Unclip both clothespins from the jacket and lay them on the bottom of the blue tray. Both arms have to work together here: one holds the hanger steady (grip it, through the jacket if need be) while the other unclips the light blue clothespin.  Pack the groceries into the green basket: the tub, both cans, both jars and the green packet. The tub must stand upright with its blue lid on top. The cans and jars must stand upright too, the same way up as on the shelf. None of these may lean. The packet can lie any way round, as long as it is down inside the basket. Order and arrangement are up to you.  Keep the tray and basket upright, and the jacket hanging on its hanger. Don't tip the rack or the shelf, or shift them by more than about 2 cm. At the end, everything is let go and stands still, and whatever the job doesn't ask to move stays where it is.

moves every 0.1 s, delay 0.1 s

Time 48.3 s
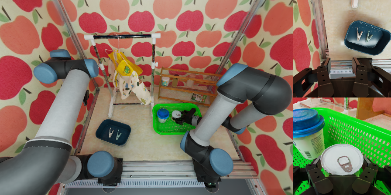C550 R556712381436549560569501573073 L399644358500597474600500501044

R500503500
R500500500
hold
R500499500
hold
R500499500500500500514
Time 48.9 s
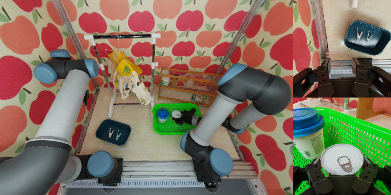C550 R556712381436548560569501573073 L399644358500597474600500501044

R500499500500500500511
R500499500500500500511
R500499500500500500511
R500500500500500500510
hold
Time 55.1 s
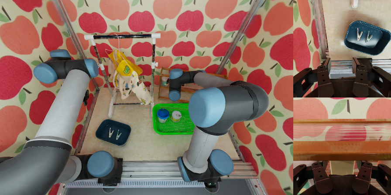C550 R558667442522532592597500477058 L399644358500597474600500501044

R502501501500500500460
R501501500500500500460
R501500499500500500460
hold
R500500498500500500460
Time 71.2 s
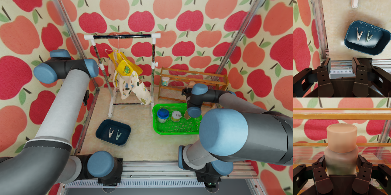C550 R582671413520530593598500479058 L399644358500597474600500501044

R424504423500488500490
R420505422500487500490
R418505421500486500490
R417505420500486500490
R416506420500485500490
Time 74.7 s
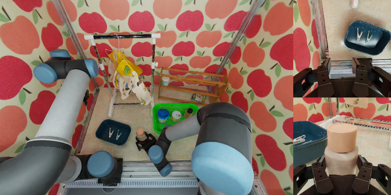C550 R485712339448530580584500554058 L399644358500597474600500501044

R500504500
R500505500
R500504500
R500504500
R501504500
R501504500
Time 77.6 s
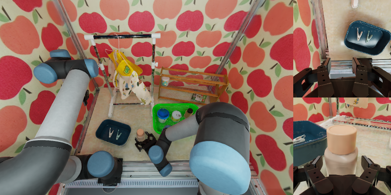C550 R485713339448531580584500555077 L399644358500597474600500501044

R504482494475500484500
R503485496469500480500
R501489499465500478500
R500494501466500479500
R498498503469500480500
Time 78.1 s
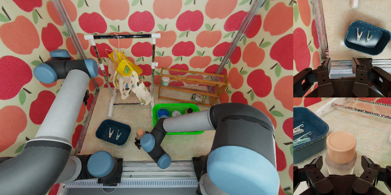C550 R486710338456558568584500555077 L399644358500597474600500501044

R498500504475501484500
R497502504479501487500
R498502503486501492500
R498501502491500495500
R498501501495500497500
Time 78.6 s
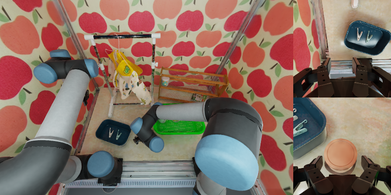C550 R486710339467580551584500554077 L399644358500597474600500501044

hold
R499501500499500499460
R499501500499500500460
R499501500500500500460
hold
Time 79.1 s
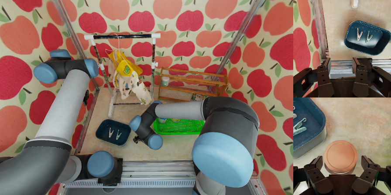C550 R486710339469582548584500554071 L399644358500597474600500501044

R499501500500500500460
R499500500500500500460
R499500500500500500460
R499500500500500500460
hold
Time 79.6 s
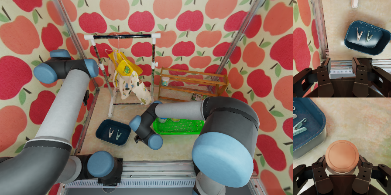C550 R486710339468582548584500554058 L399644358500597474600500501044

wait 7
R500489500
R501477500
R505461502500503500490
R509448505500505500490
R522436513500513500490
R533428521500521500490
R550424529500529501490
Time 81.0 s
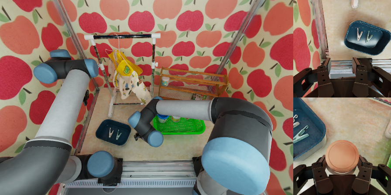C550 R488698340471582549586500551058 L399644358500597474600500501044

R563423534500535501490
R579432535500538501490
R592442535501539501490
R602458532501538500490
R609471529501536500490
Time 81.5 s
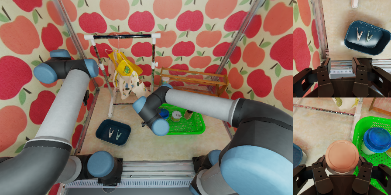C550 R507678350489582556598500518058 L399644358500597474600500501044

R614484524500534500490
R617494521500532500490
R618501518500531500490
R618507516500530500490
R617510515500529500490
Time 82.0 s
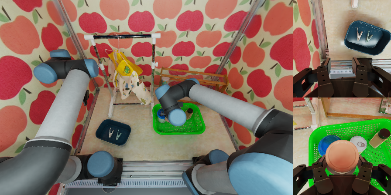C550 R541673359510582557599500483058 L399644358500597474600500501044

R616512515500528500490
R603523512500524500490
R590534510500521500490
R564550506500515500490
R542562503500510500490
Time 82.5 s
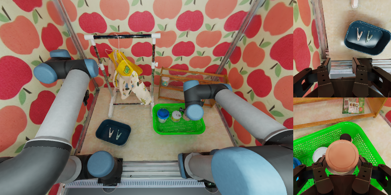C550 R573678364525582552590500457058 L399644358500597474600500501044

R524564501500506500490
R512562500
R505555499
R502549498
R501542498
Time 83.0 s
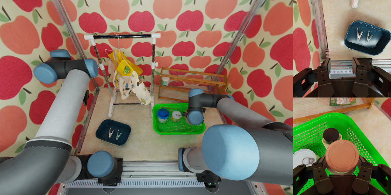C550 R581695365528582550587500451058 L399644358500597474600500501044

R501537498
R501527498
R500518498
R500511498
R500506498
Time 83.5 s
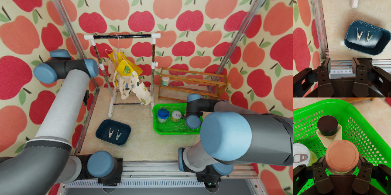C550 R581705365528582550587500451058 L399644358500597474600500501044

R500503498
R500502498
R500502498
R500501498
R500501498
R500501498
R500501498
R500501498
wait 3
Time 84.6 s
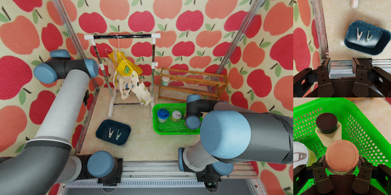C550 R581706364528582550587500451058 L399644358500597474600500501044

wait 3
R500501501
R500502501
R500503501
R500504500
R500505500
R500505500
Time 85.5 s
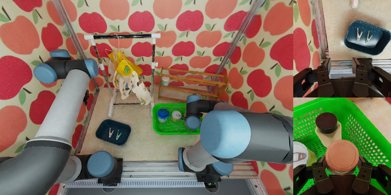C550 R581707364528582550587500450058 L399644358500597474600500501044

R500505500
R500505500
R500505499
R500505499
R500505499
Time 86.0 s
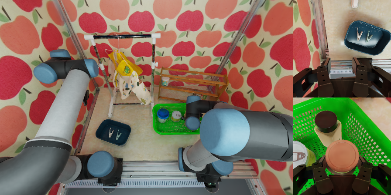C550 R581708364528582550587500450058 L399644358500597474600500501044

R500505499
R500505499
R500505499
R500505500
R500500500
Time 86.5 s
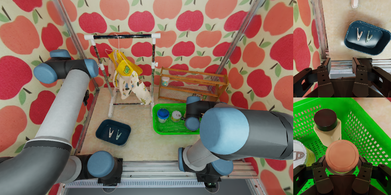C550 R581709364528582550587500451059 L399644358500597474600500501044

hold
R500499499
R500498500
R500497500
R500498501
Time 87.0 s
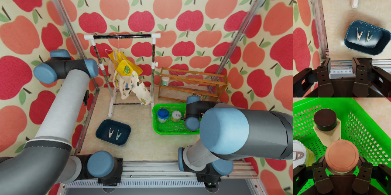C550 R581709364528582550587500450058 L399644358500597474600500501044

R500498501
R500498501
R500498502
R500499502501500500515
R500499502501500500515
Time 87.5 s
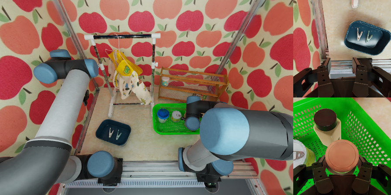C550 R581708364528582550587500450058 L399644358500597474600500501044

R500499502501500500515
R500499501501500500515
R500499501500500500513
hold
hold
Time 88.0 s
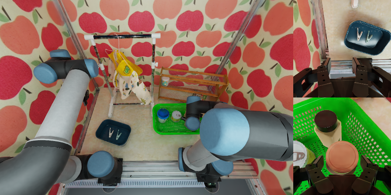C550 R581708364528582550587500451073 L399644358500597474600500501044

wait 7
R499490498
R498480496
R497468494
R496458493
R495444493501501501500
R494434493500501502500
